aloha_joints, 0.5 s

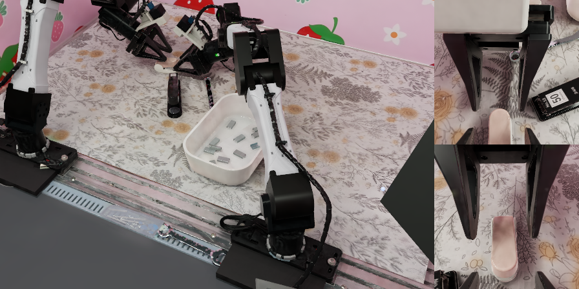R joints 36 161 137 -28 -53 -45, 433 165 33, -16 86 -48, 99 17 -2, 48. L joints 6 126 83 -42 56 83, 421 212 59, 14 -82 -55, -98 -17 0, 44. Camera -535 -444 795, 65 34 -69, 45 -89 -2
[0.098, 2.194, 1.450, -0.737, 0.977, 1.457, 0.46, 0.623, 2.818, 2.398, -0.493, -0.918, -0.778, 0.51]

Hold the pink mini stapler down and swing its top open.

[0.114, 2.234, 1.352, -0.547, 1.076, 1.404, 0.47, 0.661, 2.944, 2.562, -0.508, -0.913, -0.775, 0.50]
